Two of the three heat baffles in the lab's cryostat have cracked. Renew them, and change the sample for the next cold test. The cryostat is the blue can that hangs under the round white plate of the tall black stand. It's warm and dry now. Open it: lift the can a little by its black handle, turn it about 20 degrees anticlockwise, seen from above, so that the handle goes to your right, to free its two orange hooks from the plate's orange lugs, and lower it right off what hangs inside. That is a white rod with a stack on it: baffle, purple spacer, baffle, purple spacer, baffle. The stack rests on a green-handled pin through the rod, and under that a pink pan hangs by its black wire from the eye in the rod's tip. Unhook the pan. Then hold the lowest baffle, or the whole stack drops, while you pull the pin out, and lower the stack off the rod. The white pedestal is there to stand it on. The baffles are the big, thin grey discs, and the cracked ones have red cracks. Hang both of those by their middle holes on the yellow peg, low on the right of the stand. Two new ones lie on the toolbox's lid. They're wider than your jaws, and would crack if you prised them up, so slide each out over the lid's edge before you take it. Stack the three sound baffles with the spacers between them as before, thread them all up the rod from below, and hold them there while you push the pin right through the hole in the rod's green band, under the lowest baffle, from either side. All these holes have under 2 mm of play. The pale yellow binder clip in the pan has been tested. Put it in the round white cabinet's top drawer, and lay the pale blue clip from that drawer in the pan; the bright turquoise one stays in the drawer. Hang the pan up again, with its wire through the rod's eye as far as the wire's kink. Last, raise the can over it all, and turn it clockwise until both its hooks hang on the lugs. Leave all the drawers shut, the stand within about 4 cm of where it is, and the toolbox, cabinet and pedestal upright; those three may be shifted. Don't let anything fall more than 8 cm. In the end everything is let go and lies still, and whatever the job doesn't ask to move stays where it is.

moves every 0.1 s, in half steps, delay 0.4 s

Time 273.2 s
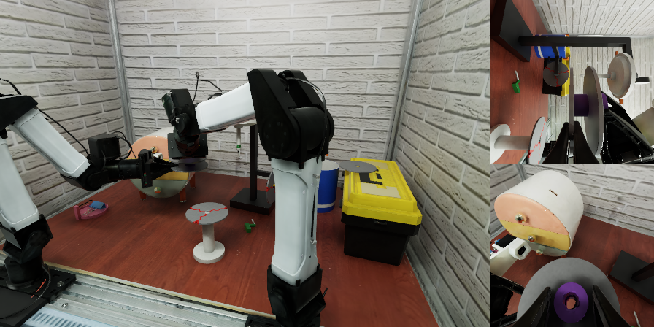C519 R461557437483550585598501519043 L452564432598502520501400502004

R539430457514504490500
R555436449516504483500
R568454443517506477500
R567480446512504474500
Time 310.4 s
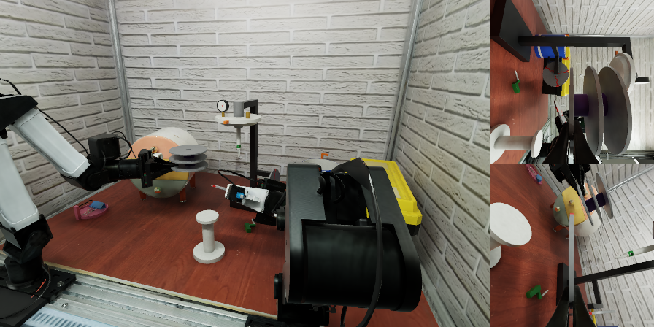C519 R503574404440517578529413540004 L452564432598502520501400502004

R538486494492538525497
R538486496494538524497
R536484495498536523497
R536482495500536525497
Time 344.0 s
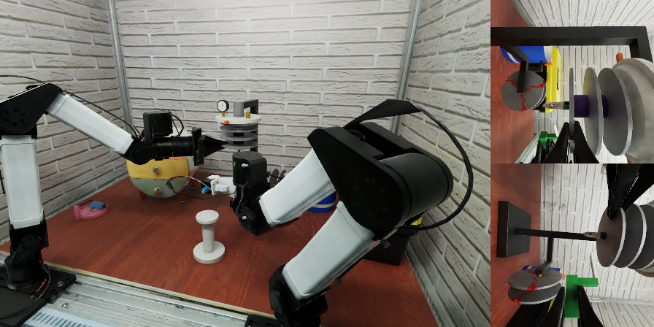C519 R506563416505503600494400503012 L489549436598502521502400501004

R491458521511498503490
R488462524509498504490
R487464522509498502490
R489464515509498504490
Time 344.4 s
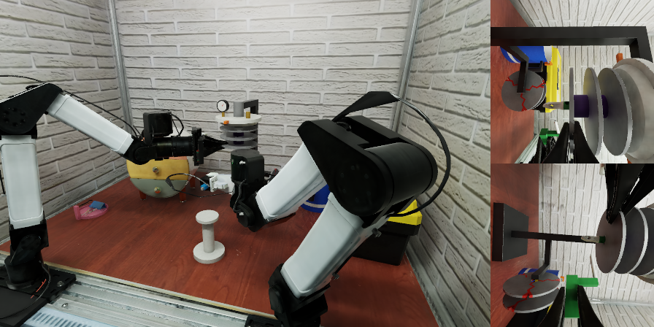C519 R505562419505502600494400502012 L489549436598502521502400501004

R492462510511498503490
R494464510511498503490
R494464510511498503490
R494464508511498503490
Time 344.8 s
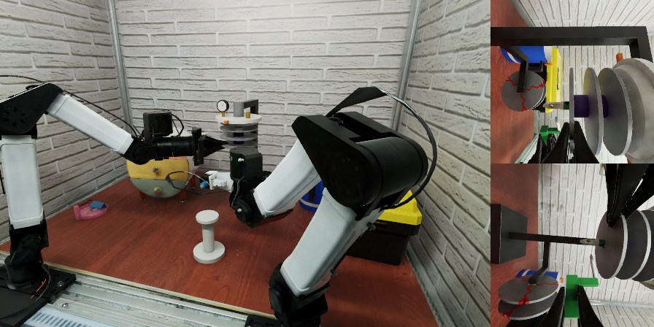C519 R504562421505502600494400503012 L489549436598502521502400501004

R493468506509498504490
R497478503507498502490
R499490502
hold
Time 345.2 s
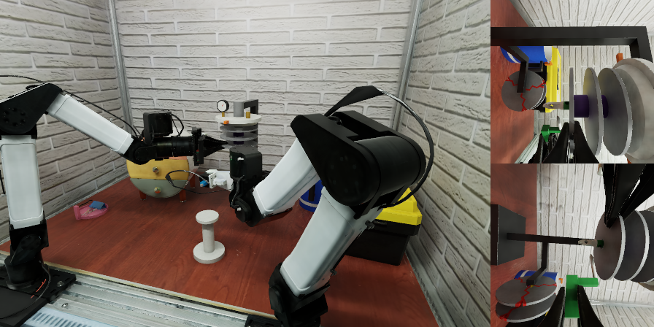C519 R504561422505501600494400501012 L489549436598502521502400501004

hold
hold
R495502503498494500490
R489504507499488502490
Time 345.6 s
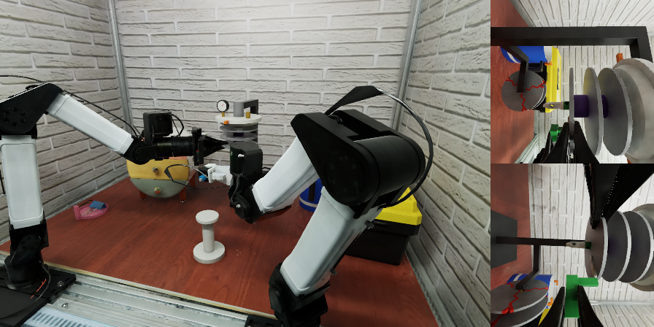C519 R503557423504497600495400498012 L489549436598502521502400501004

R487504505499488502490
R487504507497486503490
R490504509497486503490
R497504511497490503490
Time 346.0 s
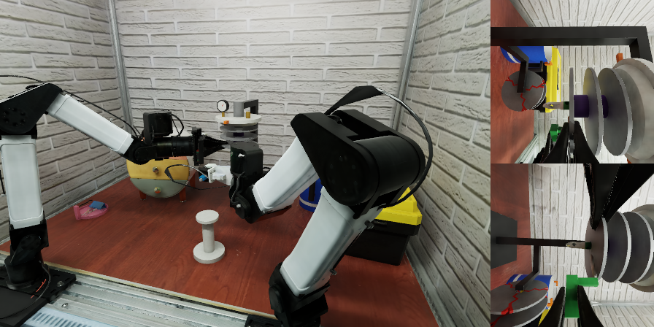C519 R503557423503497600495400498012 L489549436598502521502400501004

R501504510497492505490
R500504508497494505490
R499504504497496505490
R497504503
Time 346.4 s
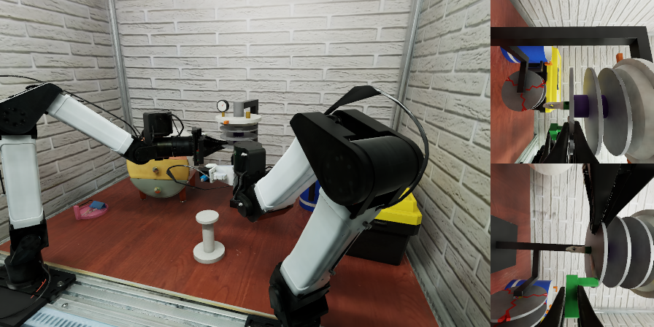C519 R503557424498498600495400497012 L489549436598502521502400501004

R496504501
R496504501
R498504500
R498504500
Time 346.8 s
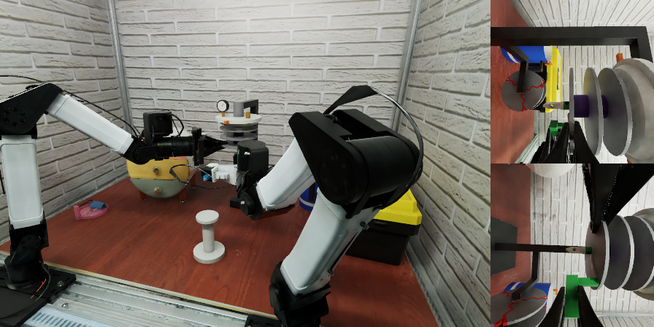C519 R503557425495498600496400498012 L489549436598502521502400501004

R498504500
R500504500
hold
R500504500
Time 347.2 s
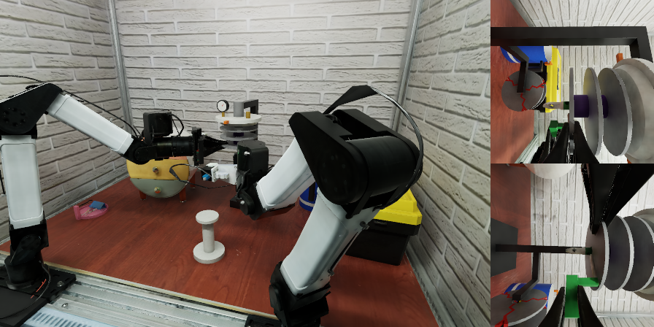C519 R503557425495498600497400498012 L489549436598502521502400501004

hold
hold
hold
R502504501
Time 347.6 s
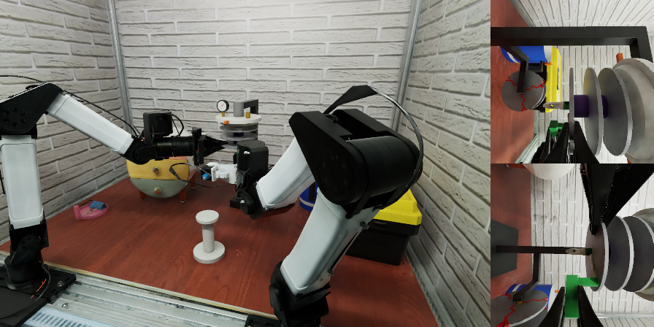C519 R503557425495498600498400498012 L489549436598502521502400501004

R503504503
R503504503
R503502503
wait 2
R500496500
R500496500
R500496500
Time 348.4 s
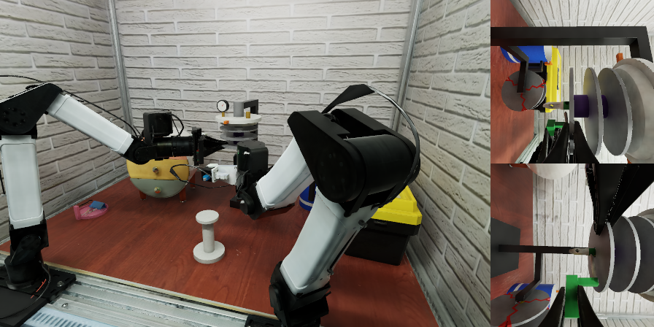C519 R503558426495499600497400499012 L489549436598502521502400501004

R500496500
R500496500
R500496500
R500496500
R500496500
R500496500
R502494501
R505494503
R505494503
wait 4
R498500500
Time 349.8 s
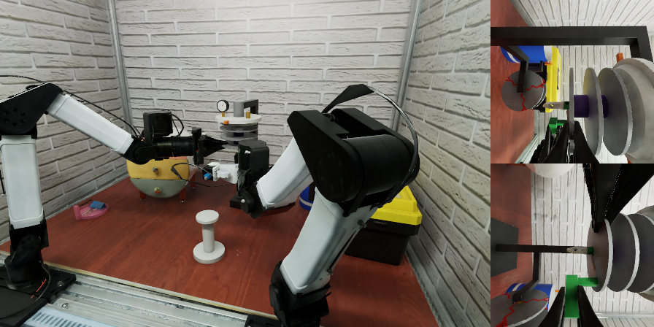C519 R504558426495499600498400499012 L489549436598502521502400501004

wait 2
R499502502
hold
R497502505
R497502505
R499502504
R499502504
R499502504
R499500504
R499500504
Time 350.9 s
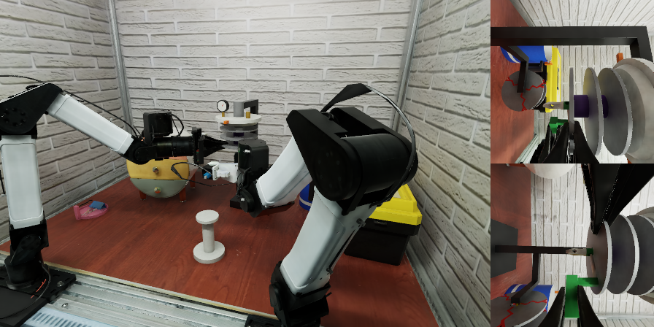C519 R503557427495499600498400499012 L489549436598502521502400501004

R499500504
R499500504
hold
hold
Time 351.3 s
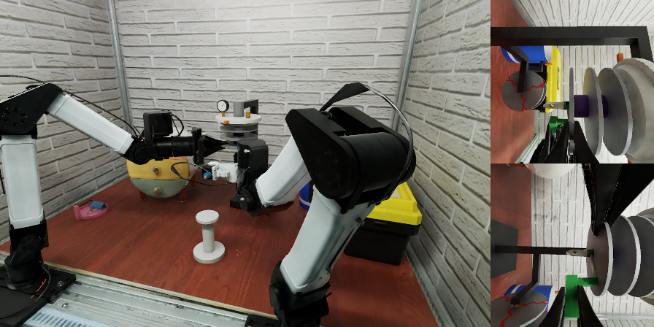C519 R503558427495499600498400499012 L489549436598502521502400501004

hold
hold
R499498504
R498498509
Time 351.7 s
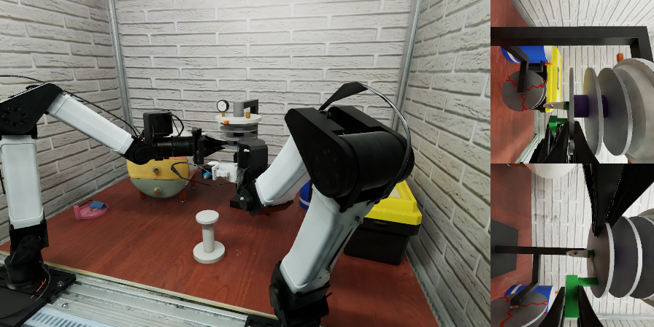C519 R503558428495499600498400499012 L489549436598502521502400501004

R497496511
R497498511
R497498513
R495498514
R494498516
R494498516
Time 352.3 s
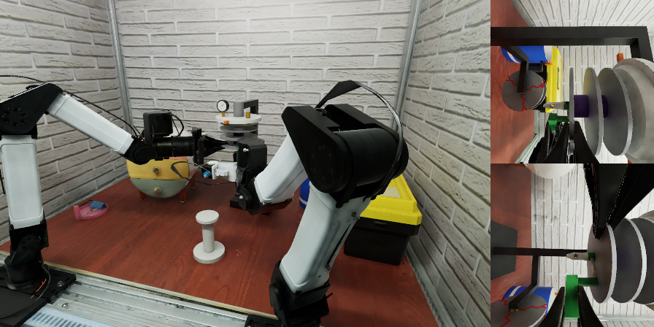C519 R503558429495499600498400499012 L489549436598502521502400501004

R497498511
R500498506
hold
hold
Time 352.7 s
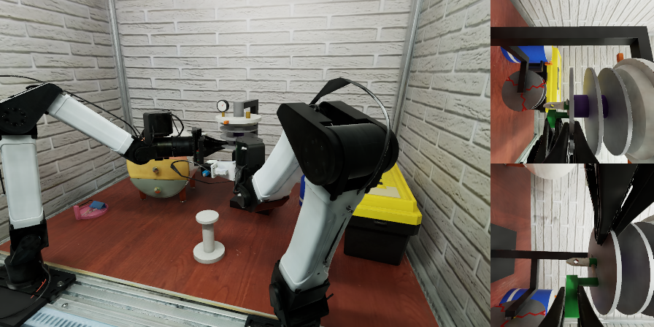C519 R502558431495500600497400499012 L489549436598502521502400501004

hold
L500502500
L500506500
L500506500
L500506500
L500506500500500500514
L500506500500500500513
L500506500498500500510
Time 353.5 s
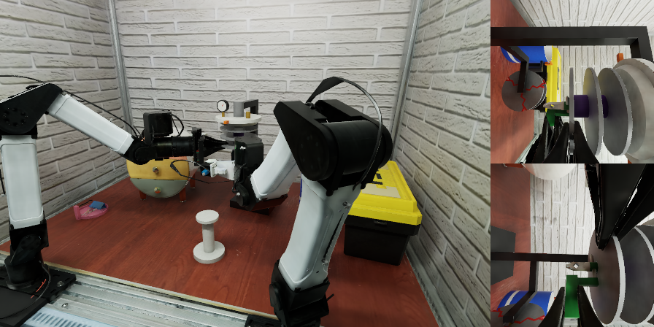C519 R501558433494499600497400499012 L489549436598502521502400501004

L500516500495500503500
L500518500495500505500
L500516500495500505500
L500516500495500505500
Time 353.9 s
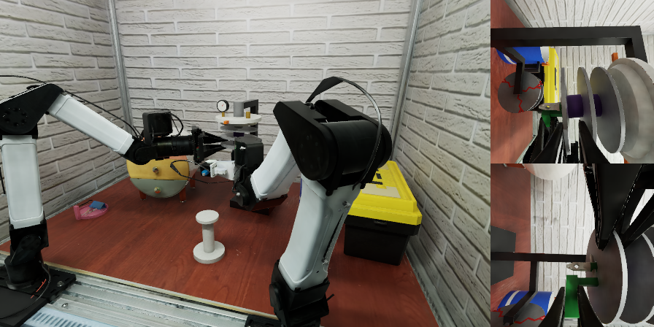C519 R501558433494499600497400499012 L489547436598500521500400499016

L500516500495500505500
R500498500502500500517 L493516498495502505500
R500498500502500500517 L488516495495502505500
R500498500500500500514 L488514493
R498508499 L490510492
R498512499 L491502496
R498512499 L491496496
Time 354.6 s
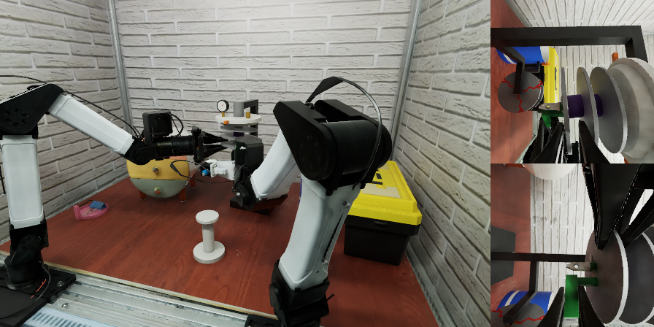C519 R501557433494498600498400498021 L489548436598500520500400500016

R498512499 L491496498
R498510499 L491494498
R500508498 L492490500
R500506498 L494490500
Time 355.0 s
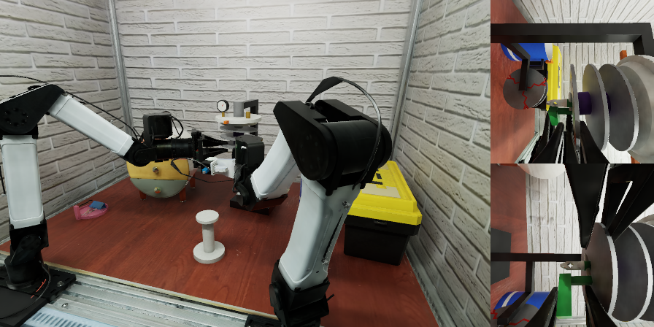C519 R502556433495497600498400497028 L489550435598502519502400501016

R502502500 L498492499
hold
hold
hold
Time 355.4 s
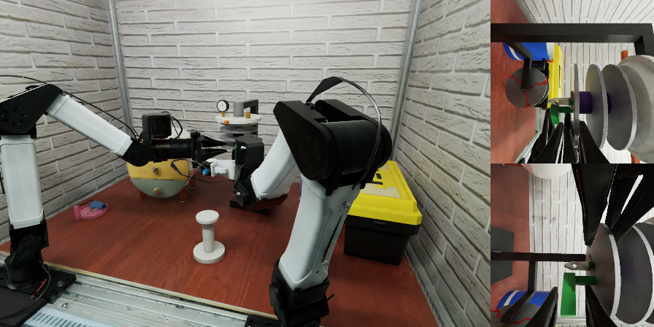C519 R502557433495499600498400499028 L488550435598503519502400502016

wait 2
L493500498
L487500497
R500500492 L483500496
R502504485 L479494497
R503506479 L474494496
R504514474498502499500 L471494493
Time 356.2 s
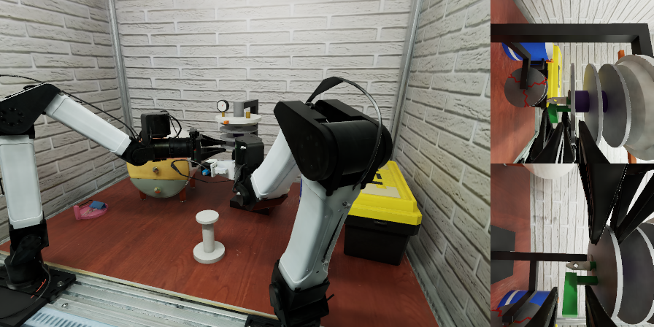C519 R502558433495499600497400499028 L487550435598503519502400502016

R503520470495502497500 L457506492507502504500
R504522468493502498500 L444516492511500510500
R507524461493504496500 L429524496519498516500
R509528454493504496500 L421528498524494521500
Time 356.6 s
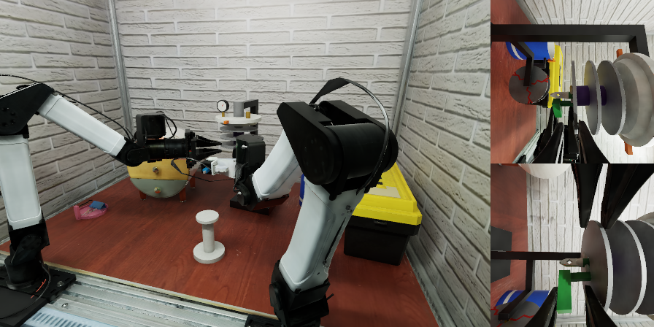C519 R502556431495497600498400497028 L484550434598503520503400502016

R504524450495502497500 L434524500524496521500
R504520450497500497500 L446522499521496519500
R502520467 L454526499521498517500
R504524483493502496500 L450534498520498520500
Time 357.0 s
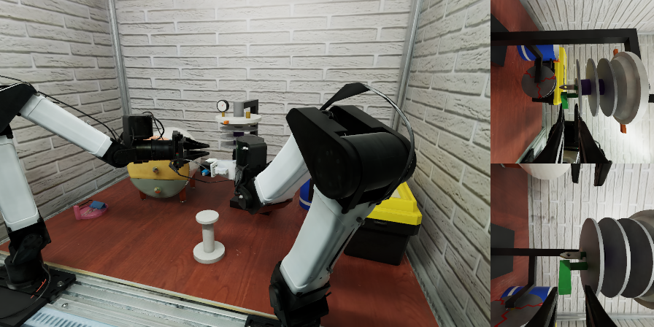C519 R502555427495497600498400497028 L474552433597506522507400499016

R503530495491502496500 L444534500520496520500
R501534496490502494500 L444528500521496519500
R501528496493502496500 L450526498521496517500
R501526496493502498500 L454526499519498518500
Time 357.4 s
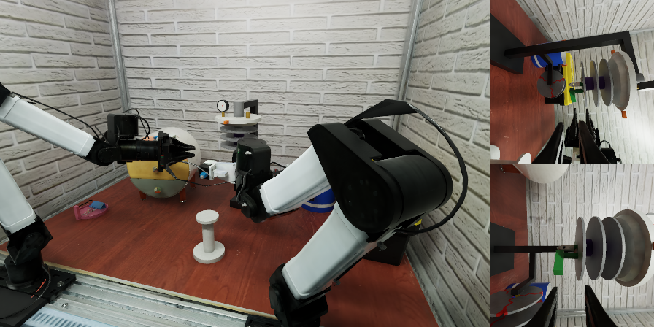C519 R502554420494495600500400495028 L464554433596511526514402490016

R501524498495500497500 L451530500520498520500
R500516500 L444532500520498520500
R500510500 L446530499520496520500
L452528498519498518500
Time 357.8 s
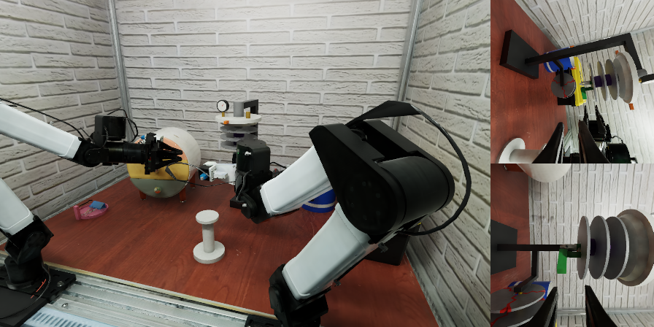C519 R503555420494496600499400496028 L456557434594516531521404483016

L456528497519498518500
L452530498519498518500
L448532499520498520500
L446532499521498519500
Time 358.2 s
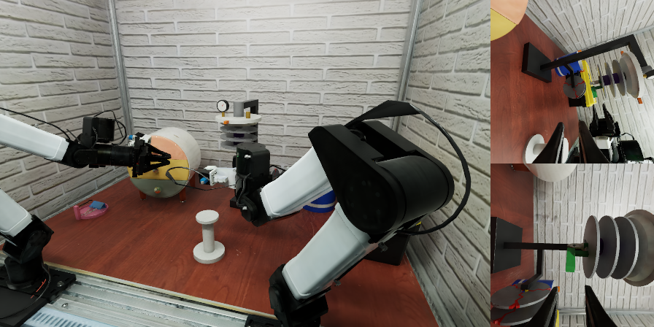C519 R503558419495499600497400499028 L446560434591520536530408475016

R500496500 L452530498519498518507
R500496500 L458530496519500518507
L456528497519500518500
L450530498521498519500
